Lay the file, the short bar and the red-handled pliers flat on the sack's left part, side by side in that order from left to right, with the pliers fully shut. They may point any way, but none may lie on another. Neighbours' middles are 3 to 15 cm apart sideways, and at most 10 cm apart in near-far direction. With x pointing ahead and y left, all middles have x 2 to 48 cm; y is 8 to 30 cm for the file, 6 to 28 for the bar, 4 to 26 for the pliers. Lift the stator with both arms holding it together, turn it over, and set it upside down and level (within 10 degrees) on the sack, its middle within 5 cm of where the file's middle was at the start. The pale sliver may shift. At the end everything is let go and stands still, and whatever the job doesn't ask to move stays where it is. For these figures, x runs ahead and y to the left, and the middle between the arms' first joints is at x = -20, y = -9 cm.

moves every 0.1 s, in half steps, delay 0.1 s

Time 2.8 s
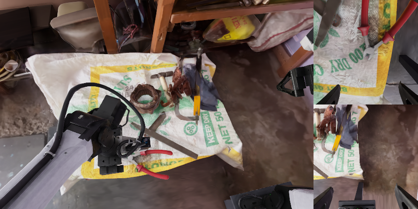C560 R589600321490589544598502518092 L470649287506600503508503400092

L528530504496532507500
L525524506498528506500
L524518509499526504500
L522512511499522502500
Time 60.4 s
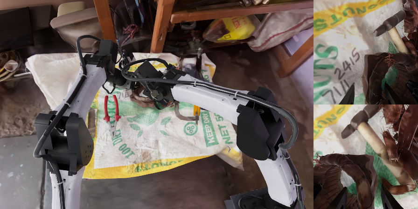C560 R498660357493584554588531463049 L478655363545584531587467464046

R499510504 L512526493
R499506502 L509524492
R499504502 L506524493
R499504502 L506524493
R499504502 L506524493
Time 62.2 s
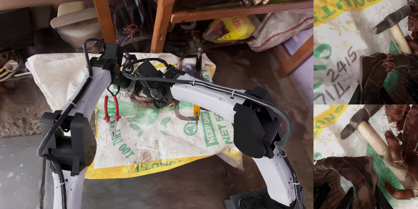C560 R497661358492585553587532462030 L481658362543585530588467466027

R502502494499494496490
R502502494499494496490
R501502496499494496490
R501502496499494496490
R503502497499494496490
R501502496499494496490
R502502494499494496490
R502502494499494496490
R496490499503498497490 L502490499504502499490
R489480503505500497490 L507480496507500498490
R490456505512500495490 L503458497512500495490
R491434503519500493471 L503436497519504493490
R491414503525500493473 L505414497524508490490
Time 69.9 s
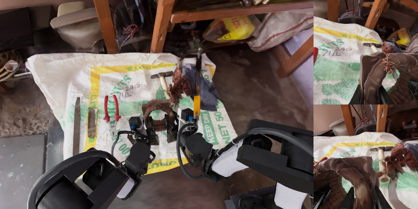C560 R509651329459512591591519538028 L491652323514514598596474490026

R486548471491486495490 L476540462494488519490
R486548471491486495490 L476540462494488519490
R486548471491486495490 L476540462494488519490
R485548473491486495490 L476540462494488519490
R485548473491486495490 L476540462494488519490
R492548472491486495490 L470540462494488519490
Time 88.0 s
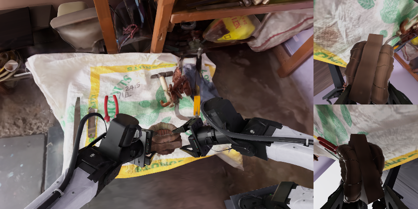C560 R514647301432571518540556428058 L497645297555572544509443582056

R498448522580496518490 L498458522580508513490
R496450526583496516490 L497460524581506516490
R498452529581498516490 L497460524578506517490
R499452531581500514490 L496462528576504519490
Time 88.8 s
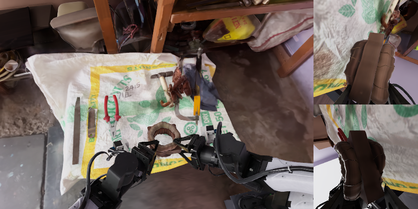C560 R514655299423547542532586461058 L498653295555548569516413547056

R495486536539506501490 L493498529535498515490
R496488534535506500490 L493500529530498513490
R497488530529506500490 L494502525524498511490
R498492527525506499490 L496506520520498510490
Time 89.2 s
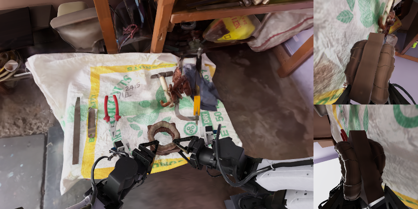C560 R514658300422542546531591471058 L497656296554541573517409538056

R498496522519506499490 L497508516516498509490
R498498520517504499490 L496512513512498510490
R499502516513504498490 L497516511508496509490
R498502514511504499490 L495516511506496508490
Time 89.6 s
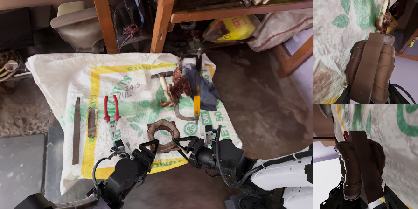C560 R514658302422538549530593476058 L497656298554537576519407533056

R498506514509504498490 L495520509504496507490
R498510512507504498490 L496524507505496506490
R499508510505504497490 L496524507503496505490
R497506510 L496522505498496506490
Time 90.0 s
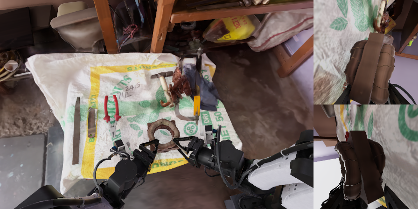C560 R514659303422535551529594480058 L497657298553534577519406528056

R498504508 L497520503496498505490
R498504508 L497518503496498505490
R498504508 L497518503496498505490
R498504508 L497518503498496506490
R498504508 L497518503496498505490
R498504508 L497518503496498505490
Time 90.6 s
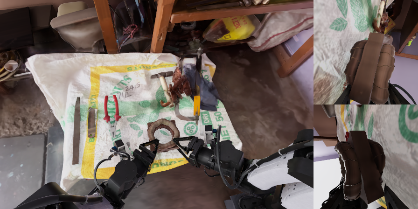C560 R514659303422535551529594481058 L497657299553534578519406528056

R498504508 L497516503496498505490
R498504508 L497516503496498505490
R498504506 L497514503
R498504506 L497514503
R499502504501502498514 L497508503499498502514
R499502502500502500509 L499504504500500500511
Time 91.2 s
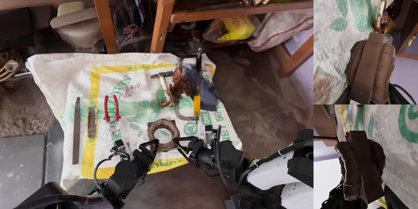C560 R514659303422535551529594481059 L497657299553534577519406528057

R505498497499500498512 L495502496499500502514
R508490494 L494486492
R524478484497500495507 L484476478499500504508
R535466479497502495506 L473464465496500505506
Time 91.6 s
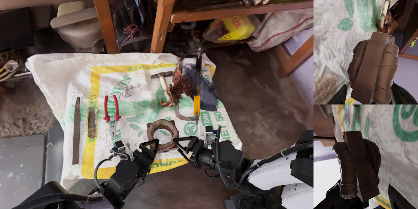C560 R515660302423539550532592479072 L497659298552538576520407532072

R548438473495502490518 L464438452491500508517
R548410473493502488515 L460422444486500512515
R532390483497502495507 L470412455491502508507
R511382497503502503500 L487404480501502502500
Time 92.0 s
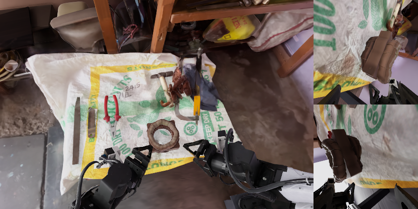C560 R527659294431557545547582468091 L489654288547554570529416545091

R493406510508502509500 L501430498506502500500
R488432513509502511500 L505458504507502498500
R488456511507502511500 L505478504507502498500
R490462512508502509500 L505484504
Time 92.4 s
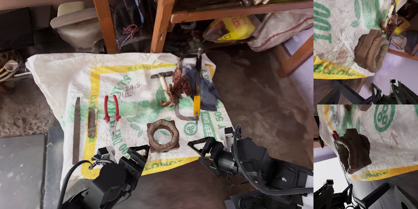C560 R528651293432558544548582468091 L488646286547555569530416546091

R490460512508502509500 L505484504506502500500
R490460512508502509500 L505484504506502500500
R491466510506502508500 L505484506
R494480507503500505500 L503486505
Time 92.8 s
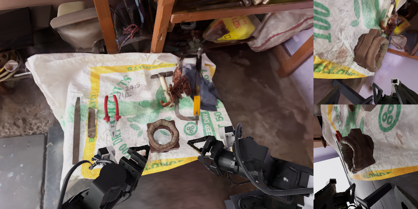C560 R527648294430555545546583469091 L488645286548554569530416545091

R499492504 L501492504
R499494502 L499496502
hold
hold
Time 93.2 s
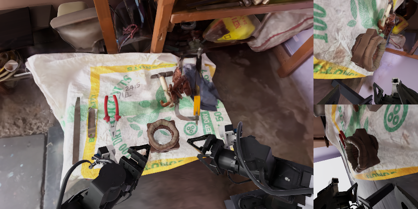C560 R526646294429554546545584470091 L488644286548553570530415544091

hold
hold
hold
hold
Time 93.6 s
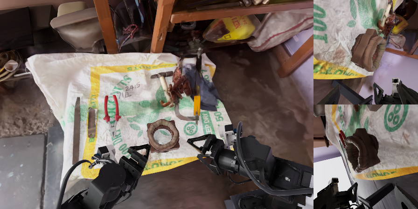C560 R526646294429554546545584470091 L488644286548553570530415544091

hold
hold
hold
hold
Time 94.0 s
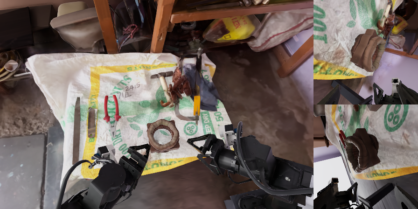C560 R526646294429554546545584470091 L488644286548553570530415543091

hold
hold
hold
hold
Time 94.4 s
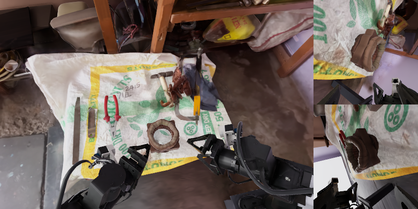C560 R526646294429554546545584470091 L488644286548553570530415543091

done
